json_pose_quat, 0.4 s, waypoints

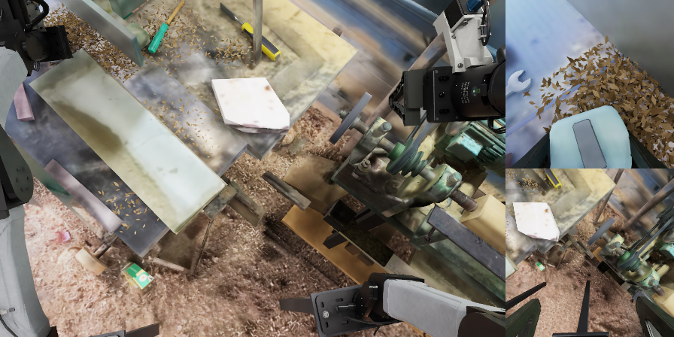R 276 -329 308, 45 1 -89, -3 -100 -2, 92. L 676 303 29, 69 3 -72, 4 -100 -1, 66. Camera 57 1 729, 33 -14 -93, -17 -98 9
{"right": {"position": [0.276, -0.329, 0.308], "rotation": [0.007, -0.972, 0.018, -0.233], "gripper": 0.092}, "left": {"position": [0.676, 0.303, 0.029], "rotation": [0.010, -0.928, -0.016, -0.373], "gripper": 0.066}}

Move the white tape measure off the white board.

{"left": {"position": [0.684, 0.309, 0.030], "rotation": [0.007, -0.919, -0.012, -0.395], "gripper": 0.025}}
